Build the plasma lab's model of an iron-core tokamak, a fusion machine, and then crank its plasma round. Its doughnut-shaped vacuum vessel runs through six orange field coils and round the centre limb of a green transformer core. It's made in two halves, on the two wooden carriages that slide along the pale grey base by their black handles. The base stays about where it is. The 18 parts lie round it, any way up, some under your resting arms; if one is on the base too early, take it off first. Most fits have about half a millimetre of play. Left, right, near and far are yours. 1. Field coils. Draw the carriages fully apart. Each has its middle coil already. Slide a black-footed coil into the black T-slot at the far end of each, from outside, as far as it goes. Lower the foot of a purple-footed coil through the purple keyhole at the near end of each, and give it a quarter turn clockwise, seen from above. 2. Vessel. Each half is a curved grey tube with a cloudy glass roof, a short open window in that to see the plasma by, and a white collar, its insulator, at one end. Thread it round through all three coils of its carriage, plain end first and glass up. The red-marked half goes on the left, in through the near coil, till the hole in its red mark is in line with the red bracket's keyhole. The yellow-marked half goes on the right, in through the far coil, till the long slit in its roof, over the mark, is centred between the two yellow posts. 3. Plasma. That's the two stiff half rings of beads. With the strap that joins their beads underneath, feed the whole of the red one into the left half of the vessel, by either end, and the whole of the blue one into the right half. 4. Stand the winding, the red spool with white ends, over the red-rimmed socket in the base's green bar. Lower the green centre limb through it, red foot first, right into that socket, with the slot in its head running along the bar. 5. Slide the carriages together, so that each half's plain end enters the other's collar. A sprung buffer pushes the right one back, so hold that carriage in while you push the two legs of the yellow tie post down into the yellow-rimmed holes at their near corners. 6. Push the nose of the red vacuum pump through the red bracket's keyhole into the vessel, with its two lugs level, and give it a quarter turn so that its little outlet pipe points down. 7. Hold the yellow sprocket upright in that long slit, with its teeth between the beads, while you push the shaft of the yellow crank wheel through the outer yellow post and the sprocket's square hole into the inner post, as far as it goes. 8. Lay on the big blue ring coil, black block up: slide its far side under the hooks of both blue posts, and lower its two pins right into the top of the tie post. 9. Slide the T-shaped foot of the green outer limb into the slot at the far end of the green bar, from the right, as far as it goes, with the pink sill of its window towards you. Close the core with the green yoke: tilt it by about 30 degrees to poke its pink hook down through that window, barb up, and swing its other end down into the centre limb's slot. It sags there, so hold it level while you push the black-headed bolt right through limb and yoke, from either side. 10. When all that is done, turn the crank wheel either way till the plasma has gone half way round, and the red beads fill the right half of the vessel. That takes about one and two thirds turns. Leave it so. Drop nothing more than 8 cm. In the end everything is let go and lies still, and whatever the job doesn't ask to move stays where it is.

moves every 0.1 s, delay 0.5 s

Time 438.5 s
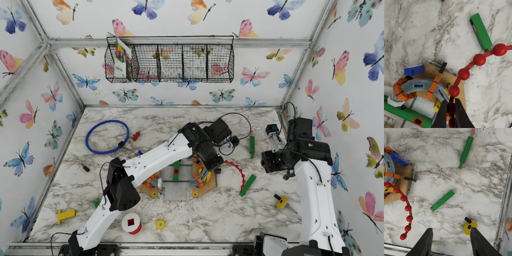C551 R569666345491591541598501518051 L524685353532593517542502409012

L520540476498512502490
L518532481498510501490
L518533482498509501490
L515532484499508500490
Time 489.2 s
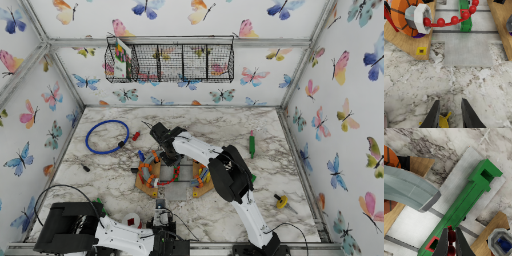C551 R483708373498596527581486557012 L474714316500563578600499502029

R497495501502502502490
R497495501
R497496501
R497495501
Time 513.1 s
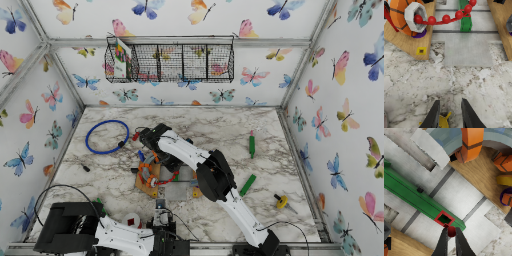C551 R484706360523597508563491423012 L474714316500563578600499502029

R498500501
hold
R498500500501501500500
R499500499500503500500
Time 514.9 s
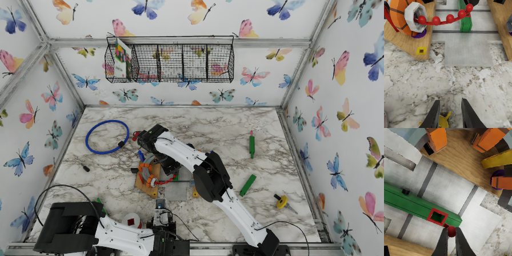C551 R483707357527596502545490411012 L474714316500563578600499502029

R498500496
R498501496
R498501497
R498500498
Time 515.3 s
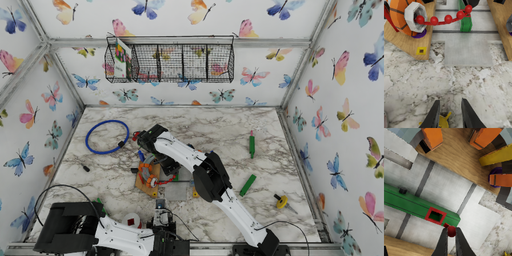C551 R483707356527596501544488411012 L474714316500563578600499502029

R498500499
hold
hold
hold
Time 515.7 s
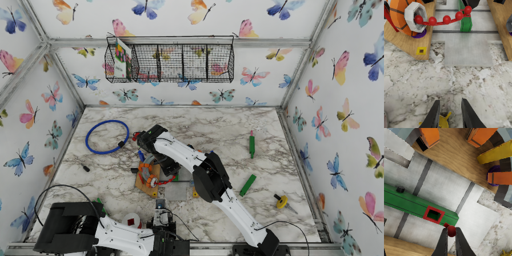C551 R483707355527596500544488411012 L474714316500563578600499502029

hold
hold
hold
hold
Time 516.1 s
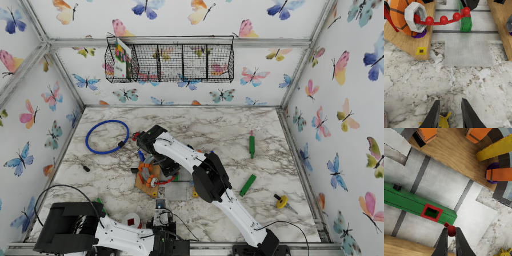C551 R482707354526596499544487411012 L474714316500563578600499502029

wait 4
R499500499497502504500
R497500495493504509500
R497500493491508513500
R497497493491511516500
R496490495493511517500
R495490493493511518500
R495491492493510518500
R494491490493510518500
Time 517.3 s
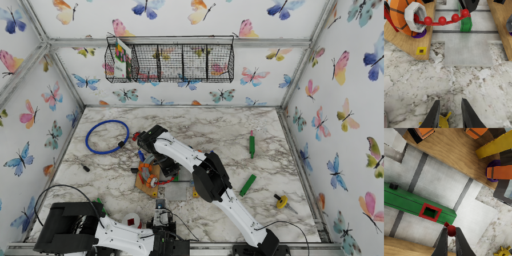C551 R482709353522597493543484411012 L474714316500563578600499502029

R493491489493507514500
R492491488494505509500
R492491486495503506500
R492491484495502505500
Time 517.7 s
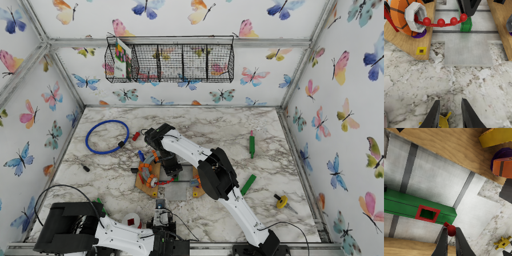C551 R482709353507599488538486409012 L474714316500563578600499502029

R492491484495502505500
R492491484495502505500
R492491484495502505500
R492491484495502505500
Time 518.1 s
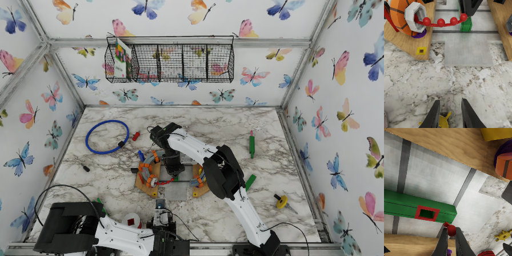C551 R481709353500599486536487408012 L474714316500563578600499502029

R492491485495502505500
R492491485495502505500
R492491485495502505500
R492491484495502505500
R493492487496502504500
R494493489497501504500
R495494491497501503500
R496495493498500502500
R497496494
R498497497499499501500
R498497496
R498497496
R498497496
R498497496
R498497496
R498497496
R498497496
R498497496
R499499497499499501520
R499500498499499501520
R500500497499499500512
R502500494
R502500494
R503500494
R503500494
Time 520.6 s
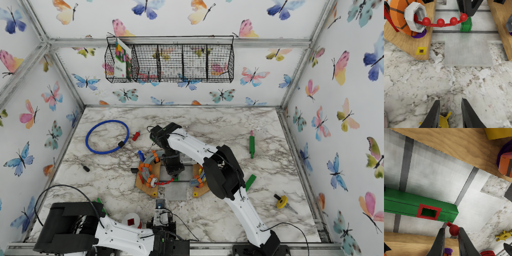C551 R481709354499599487537488408025 L474714316500563578600499502029

R503500494
R502500494
R502500495
R502500495
R502500495
R502500495
R502500495
R502499495
R502497496
R502491497
R502486498
R502482501499498500500
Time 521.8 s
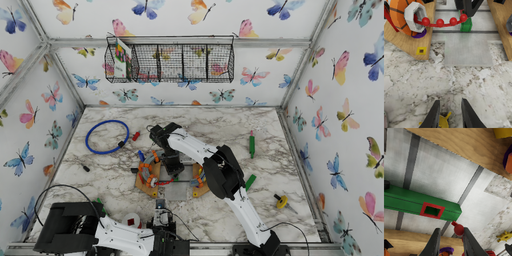C551 R480709354498599487538489408031 L474714316500563578600499502029

R510482508501497497500
R520487514502492496500
R524492516502486496500
R526499515502480496500
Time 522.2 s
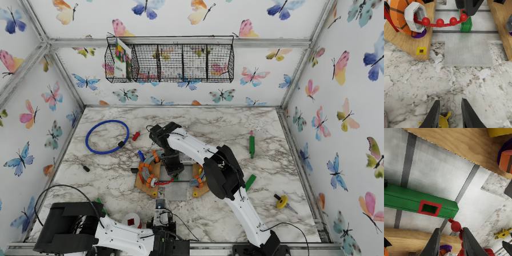C551 R478706352495599484539487409031 L474714316500563578600499502029

R525502516503476498500
R526504518503474499500
R526504519504474500500
R526504520504473500500
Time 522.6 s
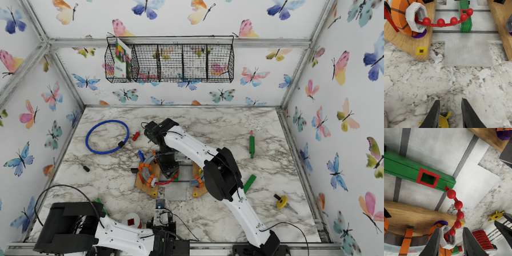C551 R474700350491598481546488412031 L474714316500563578600499502029

R524504519505472501500
R524504519505472501500
R523504519505472502500
R524505520505472502500
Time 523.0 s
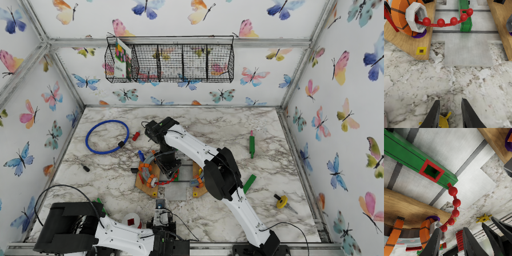C551 R475699349490597478565489425031 L474714316500563578600499502029

R524505520505472502500
R524505519505472502500
R523505519505472503500
R522504519506472504500
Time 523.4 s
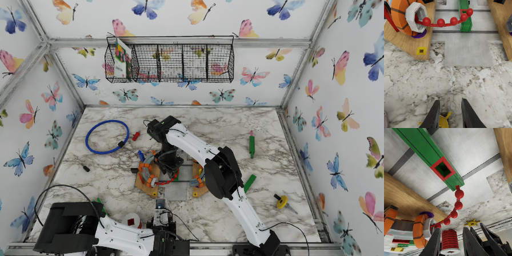C551 R476699349488596475583496445031 L474714316500563578600499502029

R522504520506472504500
R522504520506472504500
R522504519506473504500
R522504519506473505500
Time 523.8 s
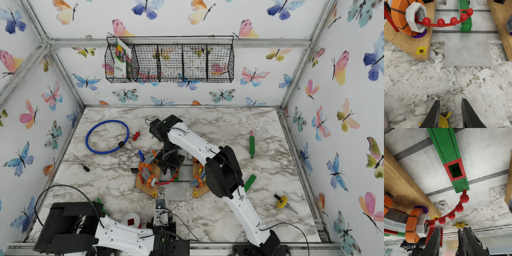C551 R477699349487595472594502465031 L474714316500563578600499502029

R522504519507473505500
R522504519507473505500
R522504519507472505500
R522505518507472506500
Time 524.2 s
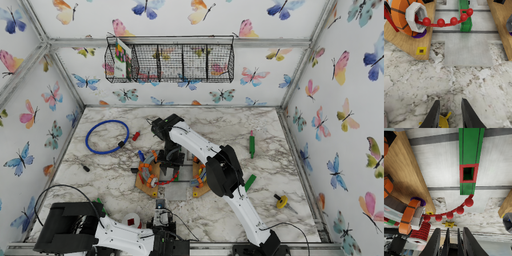C551 R478699349485594469599513493031 L474714316500563578600499502029

R522505518507472506500
R522505518507473506500
R522505518507473506500
R522506517506480503500
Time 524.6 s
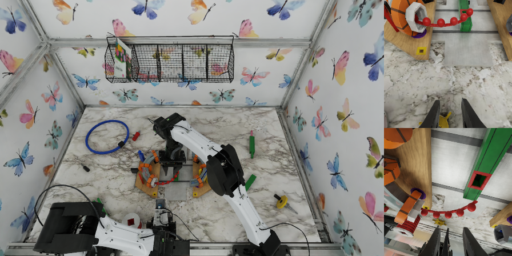C551 R478699350483593468596523515031 L474714316500563578600499502029

R521506516505488500500
R521506515504494497500
R521507515504497496500
R521507515504498495500
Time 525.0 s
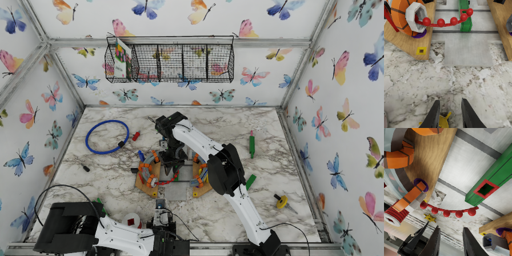C551 R479698351481592466586532540031 L474714316500563578600499502029

R521507515504499495500
R519506514504499495500
R514505510503500495500
R508503506503499497500
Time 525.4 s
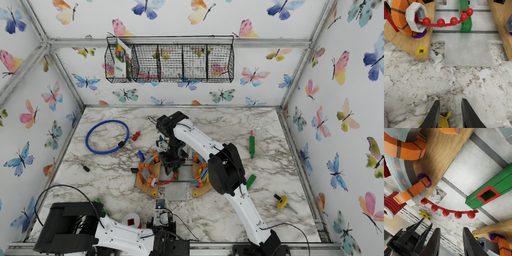C551 R479698351480592465578536551031 L474714316500563578600499502029

R503502502
hold
hold
hold
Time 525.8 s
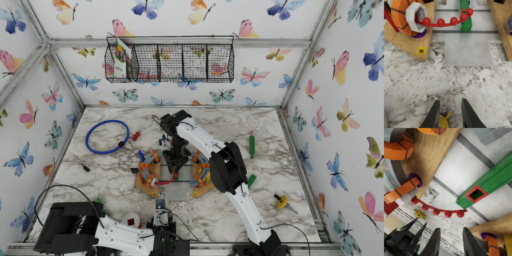C551 R483699354482592466579534552031 L474714316500563578600499502029

R498499500
hold
hold
hold
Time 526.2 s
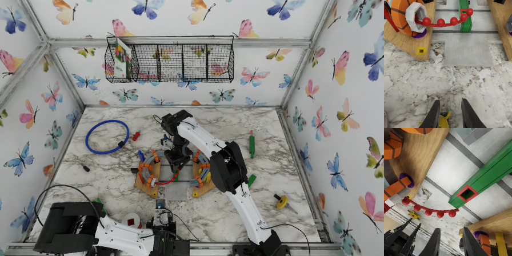C551 R485700355485594468579531553031 L474714316500563578600499502029

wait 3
R499499500500493503500
R500499501501486506500
R500498501502479509500
R500498500502476511500
R501498501502474512500
R501498501502474513500
R501498500502473513500
R500498500502473514500
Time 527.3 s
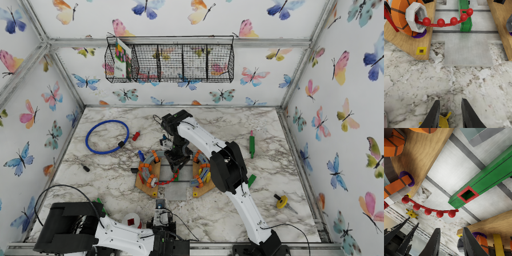C551 R485700355485593468573533561031 L474714316500563578600499502029

R500498499502473514500
R500499499502473514500
R500499499502473514500
R500499499503473514500
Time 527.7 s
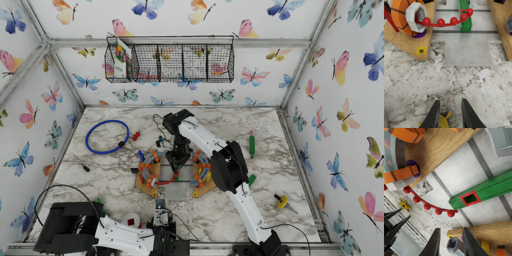C551 R486700356483593467552537577031 L474714316500563578600499502029

R500499498503473514500
R500499498503474514500
R500498499503474515500
R500497499503474516500
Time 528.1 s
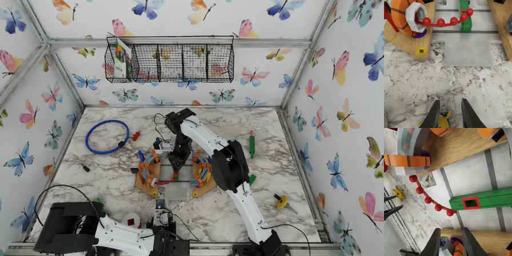C551 R486700357481592465530539587031 L474714316500563578600499502029

R500496500504474516500
R500496499504474516500
R499495499504474516500
R499495498504474516500
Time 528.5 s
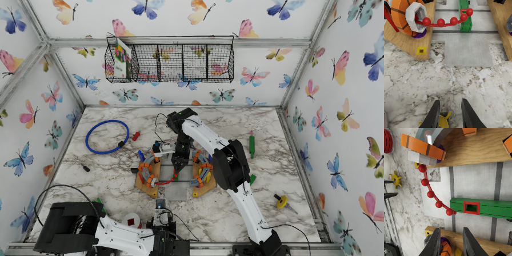C551 R487700358479591464500537593031 L474714316500563578600499502029

R499495498504474516500
R499495498505475516500
R500495498505475516500
R500496498505475516500
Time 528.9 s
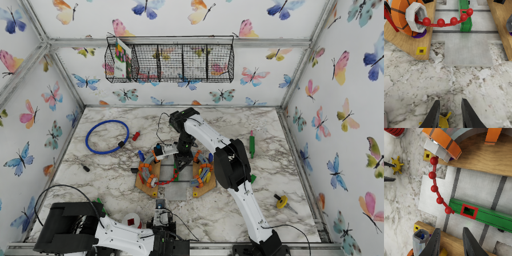C551 R487700359476590463473531591031 L474714316500563578600499502029

R500494499505475516500
R499494498505476517500
R498497496504479515500
R497501495503482513500
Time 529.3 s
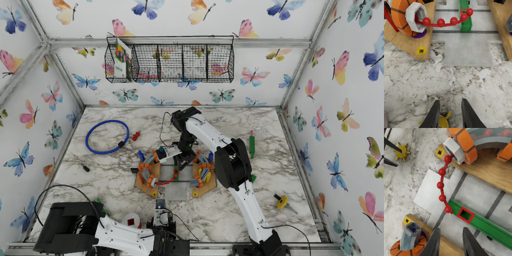C551 R487700359474589462451522584031 L474714316500563578600499502029

R496503493502488509500
R495502494501492507500
R494501494500496505500
R494498495500498505500
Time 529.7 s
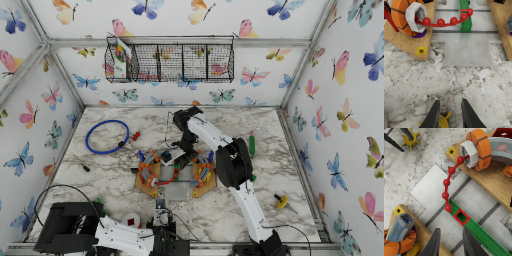C551 R487700360471587461429508570031 L474714316500563578600499502029

R494498494500499504500
R494498493500499504500
R494493494500499504500
R494489495500499504500
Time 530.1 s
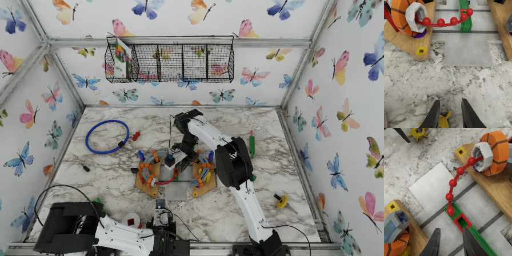C551 R487704359471586459423503563031 L474714316500563578600499502029

R493486495501499504500
R494486495500499504500
R494486495500499504500
R495486494500499504500
